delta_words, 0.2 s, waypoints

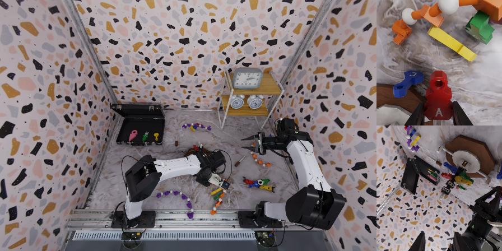R 283 629 411, -77 54 33, 5 57 -82, 29. L 121 809 301, 23 97 6, -51 17 -84, 33. Camera 879, 2 77 64, 100 -2 0

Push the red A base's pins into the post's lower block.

R left 6 up 5 away 1 tipnear 5 cw 2 tipleft 3 open 1 L right 25 up 35 away 20 tipaway 2 ccw 3 tipright 9 close 33
